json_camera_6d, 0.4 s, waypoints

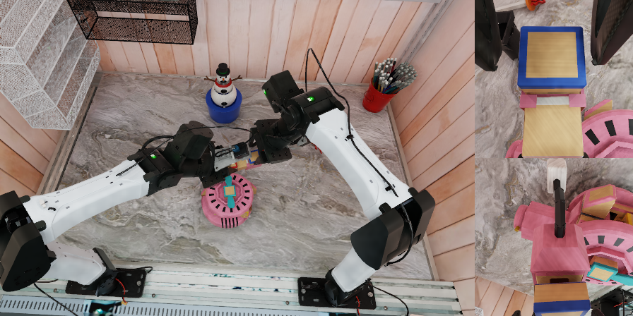R 46 -11 734, -44 37 82, 28 92 -27, 43. L -16 18 765, 64 2 77, 27 93 -24, 31. Camera 853, 2 -50 -86
{"right": {"position": [0.046, -0.011, 0.734], "rotation": [0.855, -0.109, 0.506, 0.275, 0.924, -0.266], "gripper": 0.043}, "left": {"position": [-0.016, 0.018, 0.765], "rotation": [0.722, -0.358, -0.592, 0.266, 0.933, -0.241], "gripper": 0.031}}

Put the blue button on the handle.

{"right": {"position": [0.053, -0.018, 0.701], "rotation": [0.838, -0.134, 0.529, 0.261, 0.950, -0.173], "gripper": 0.044}, "left": {"position": [-0.018, 0.018, 0.768], "rotation": [0.719, -0.361, -0.594, 0.271, 0.933, -0.238], "gripper": 0.018}}
